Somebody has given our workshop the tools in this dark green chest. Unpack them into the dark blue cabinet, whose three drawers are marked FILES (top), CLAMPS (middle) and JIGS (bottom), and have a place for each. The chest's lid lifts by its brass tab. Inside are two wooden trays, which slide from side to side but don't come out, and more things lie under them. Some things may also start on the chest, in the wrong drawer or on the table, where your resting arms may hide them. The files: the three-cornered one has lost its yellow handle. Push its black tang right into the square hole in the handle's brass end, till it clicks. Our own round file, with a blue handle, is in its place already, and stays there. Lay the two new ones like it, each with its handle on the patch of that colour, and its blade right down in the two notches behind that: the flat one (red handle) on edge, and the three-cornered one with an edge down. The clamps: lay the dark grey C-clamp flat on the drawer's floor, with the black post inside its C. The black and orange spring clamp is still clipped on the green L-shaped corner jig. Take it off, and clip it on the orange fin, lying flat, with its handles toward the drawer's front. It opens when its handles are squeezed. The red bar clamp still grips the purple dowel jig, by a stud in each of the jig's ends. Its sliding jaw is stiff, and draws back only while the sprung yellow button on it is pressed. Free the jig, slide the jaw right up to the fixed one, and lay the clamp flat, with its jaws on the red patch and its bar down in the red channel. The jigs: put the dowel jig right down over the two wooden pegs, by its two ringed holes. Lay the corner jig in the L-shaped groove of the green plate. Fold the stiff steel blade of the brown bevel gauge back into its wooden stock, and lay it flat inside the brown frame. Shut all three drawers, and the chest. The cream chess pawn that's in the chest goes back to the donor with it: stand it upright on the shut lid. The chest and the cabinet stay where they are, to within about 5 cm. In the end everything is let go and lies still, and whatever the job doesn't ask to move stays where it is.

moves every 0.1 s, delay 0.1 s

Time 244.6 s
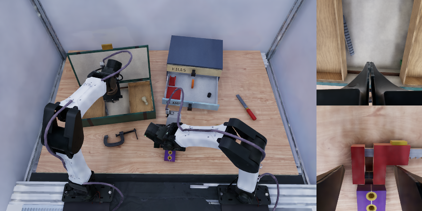C559 R510743349508585552599498488078 L444722394487589545598504520000

L501500508505501481500
L506503509505502481500
L500503512507501479500
L500502515509501478500
L506504513508503479500
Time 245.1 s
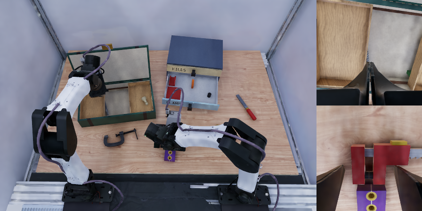C559 R510743349508585552599498488078 L431717399492585552596492528000

L507505514508503479500
L513506514508504480500
L515508514508505480500
L518510510506505483500
L526516506503507485500
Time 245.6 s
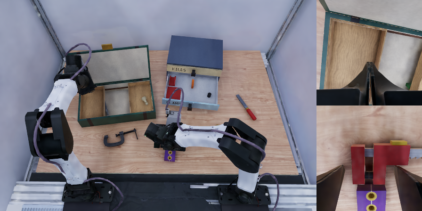C559 R510743349508585552599498488078 L420716405496579561592479534000

L532522503501508486500
L534526501499509487500
L533527499498508488500
L532527499498508488500
L531528499497507488500
